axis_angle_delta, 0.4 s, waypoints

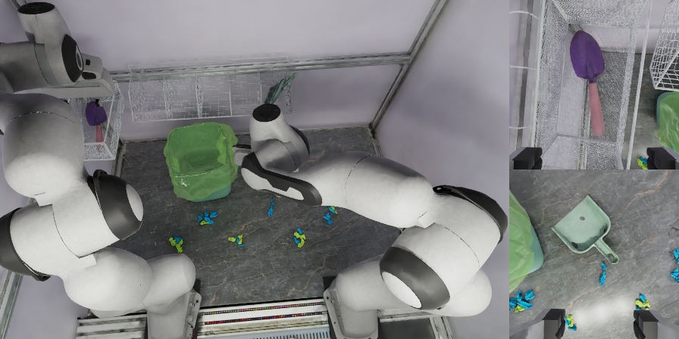R 350 -21 277, -3 -4 -100, -20 -98 4, 50. L 485 515 462, -7 13 -99, 15 -98 -14, 75. Camera -122 32 1146, 48 -1 -88, -3 -100 0

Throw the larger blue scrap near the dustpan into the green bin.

right position: -2.9 -2.4 -13.4; rotation: 0.75 -0.59 -0.31 2.7; gripper: 5.1
left position: 0.0 0.0 0.0; gripper: 7.8
